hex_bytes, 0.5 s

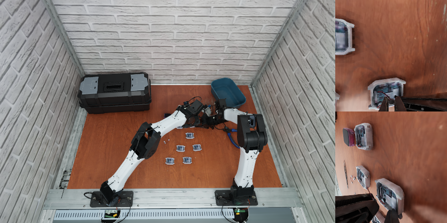R 190 965 552, -76 64 8, 65 76 5, 0. L 162 950 562, 25 90 36, 95 -30 10, 6. Camera 987, 1 83 56, 100 -1 0

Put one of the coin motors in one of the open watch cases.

8048058058058047FBFF278878E8E885D7C380EFAD
